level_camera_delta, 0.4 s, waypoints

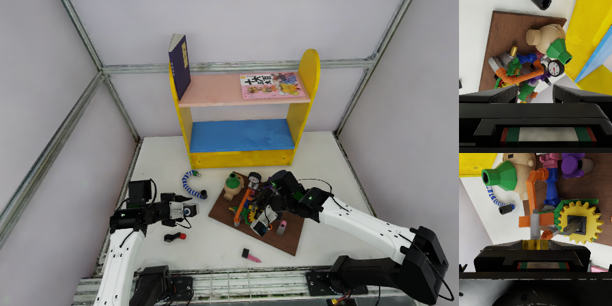R 85 717 351, -63 74 26, 61 67 -42, 35. L -153 670 335, 63 61 48, -5 -59 81, 38. Camera 877, -1 76 65, 100 2 0

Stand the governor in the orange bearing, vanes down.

R473509475498477498489 L605528516533573495499
